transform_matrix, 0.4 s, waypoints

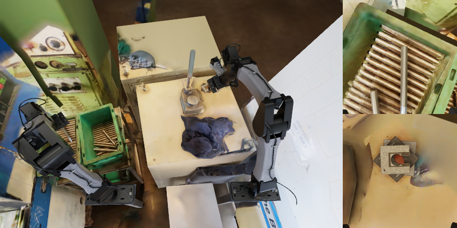R 489 -193 109, 31 16 -94, 43 -90 -1, 91. L 308 610 42, 35 32 -88, 65 -76 -1, 91. Camera -89 45 908, 46 0 -89, -2 -100 -1
right matrix: 0.851 0.427 0.306 0.489 0.398 -0.904 0.155 -0.193 0.343 -0.011 -0.939 0.109; gripper: 0.091
left matrix: 0.672 0.651 0.353 0.308 0.568 -0.759 0.318 0.610 0.474 -0.013 -0.880 0.042; gripper: 0.091

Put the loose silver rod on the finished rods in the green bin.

done
